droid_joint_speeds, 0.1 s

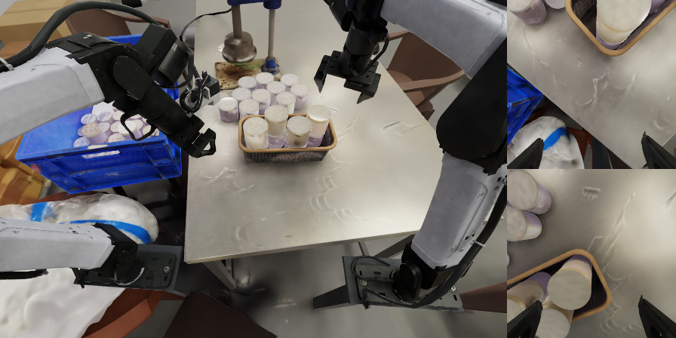R joints 20 115 113 -77 8 41, 407 -177 183, 23 -5 -97, -37 -93 -4, 91. L joints -27 75 65 -60 4 10, 250 160 173, 29 -22 -93, -62 -79 0, 91. Camera -80 -1 562, 55 6 -83, 6 -100 -3

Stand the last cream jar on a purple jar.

[-0.34, -0.23, -0.34, 0.20, 0.01, -0.36, 0.00, 0.00, 0.00, 0.00, 0.00, 0.00, 0.00, 0.00]
